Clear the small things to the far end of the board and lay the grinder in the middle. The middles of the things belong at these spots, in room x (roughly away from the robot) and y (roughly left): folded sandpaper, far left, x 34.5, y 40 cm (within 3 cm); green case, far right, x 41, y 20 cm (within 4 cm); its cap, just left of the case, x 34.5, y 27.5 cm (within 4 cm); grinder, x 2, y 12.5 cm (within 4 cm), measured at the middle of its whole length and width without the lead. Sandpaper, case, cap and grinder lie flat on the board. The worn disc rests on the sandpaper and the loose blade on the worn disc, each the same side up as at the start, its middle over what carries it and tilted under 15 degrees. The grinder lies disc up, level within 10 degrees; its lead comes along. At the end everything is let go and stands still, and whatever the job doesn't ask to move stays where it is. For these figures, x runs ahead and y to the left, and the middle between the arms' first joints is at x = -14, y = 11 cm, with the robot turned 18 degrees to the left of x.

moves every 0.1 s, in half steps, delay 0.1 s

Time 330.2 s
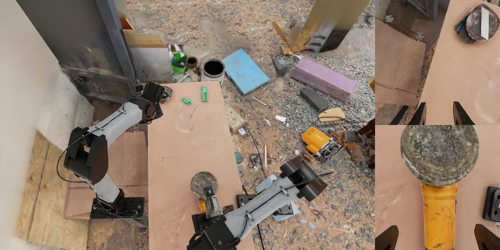C560 R514713286491588546597498523091 L452712388486588546593495538033

R508516500
R508512500
R506506500
R506502500
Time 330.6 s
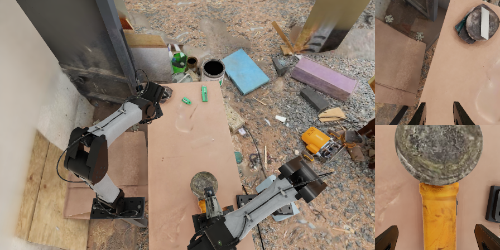C560 R514715286491588546597498522091 L452712388486588546593495538033

R506500500
R506500500
R506500500
R504500499
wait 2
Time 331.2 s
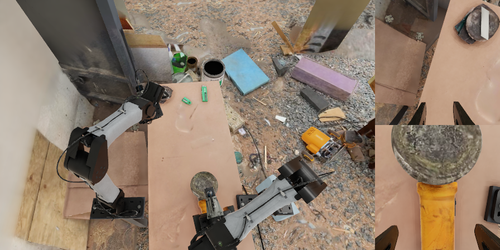C560 R515716286491588547597497523091 L452712388486588546593495538033

R500496500
R500496500
hold
hold
hold
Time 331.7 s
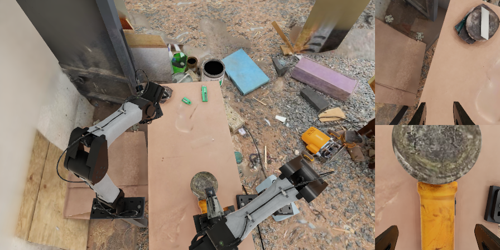C560 R515716286491588546597498523091 L452712388486588546593495538033

hold
R503504488
R507506475500498500500
R506534479501494498500
R501556490501494498500
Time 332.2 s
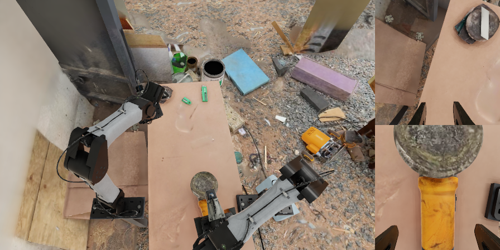C560 R515717283487588545597501526091 L452712388486588546593495538033

R506552502504496495500
R508546508507494491500
R502542509504494493500
R501542511504494493500
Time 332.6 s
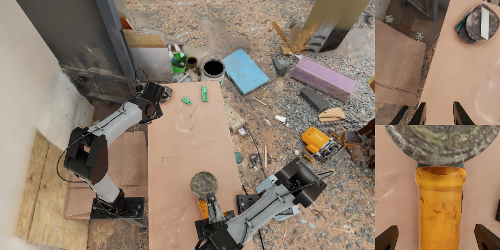C560 R515725283486589544596502526091 L452712388486588546593495538033

R503536513507494491500
R503528513507494491500
R501526513506496493500
R501524513506496493500
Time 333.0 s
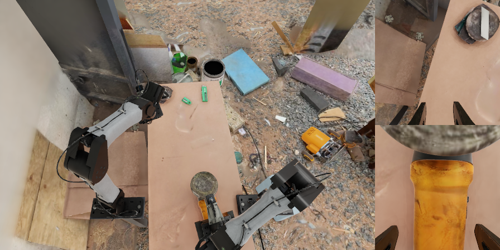C560 R516729283485589544596502529091 L452712388486588546593495538033

R500524515506496493500
R500522516506498493500
R500522516506498493500
R500516515506498493500
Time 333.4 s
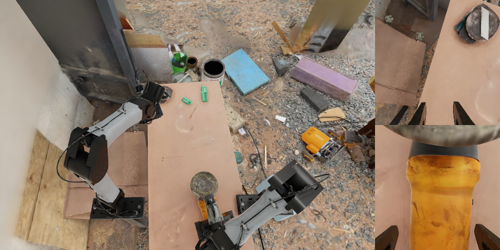C560 R515732284485589543596502529091 L452712388486588546593495538033

R501512513506498493500
R499508512505498495500
R499508512505498495500
R501506513506498493500
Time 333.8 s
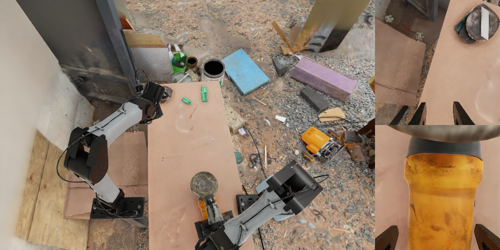C560 R516733284485589544596501530091 L452712388486588546593495538033

R501506513506500493500
R500504508
R496500505
R495498503
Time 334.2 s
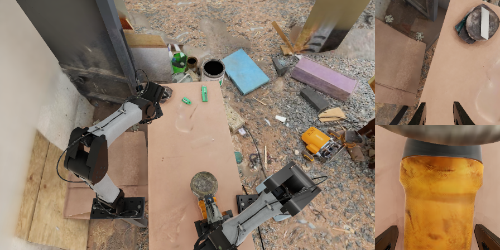C560 R516734285488588545596498530091 L452712388486588546593495538033

R496498501
R496498499
R496498499
R497496497
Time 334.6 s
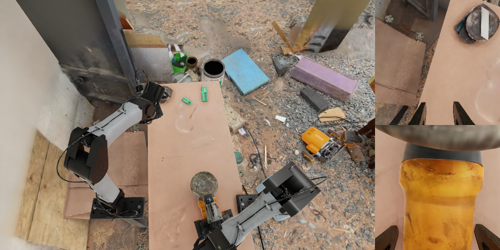C560 R515734285488588546595498530091 L452712388486588546593495538033

R497496497
R497498497
R497498497
R499498498
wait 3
R500498500499500502460
R500500500499500502460
R500500500500500500466
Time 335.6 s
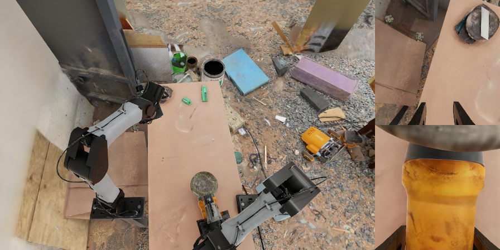C560 R516733285488588546595497530061 L452712388486588546593495538033

R496500499499500502475
R496500499499500502475
R498500499499500502475
R498488499
R500478500
R496458499
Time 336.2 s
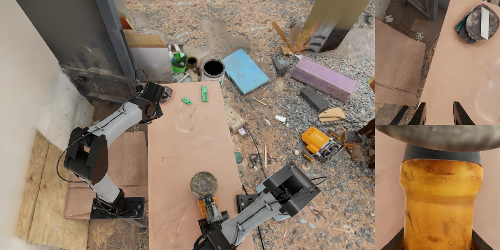C560 R516733285488588546595497530061 L452712388486588546593495538033

R496438499
R488430497498500508490
R470424496499498518490
R460432495499496525490
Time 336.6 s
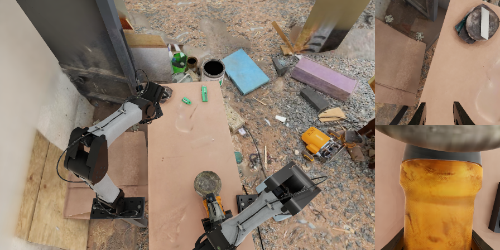C560 R520730285497589545595489528061 L452712388486588546593495538033

R463442500502496523490
R469452506503498519490
R471454506505498520490
R470454504505496520490
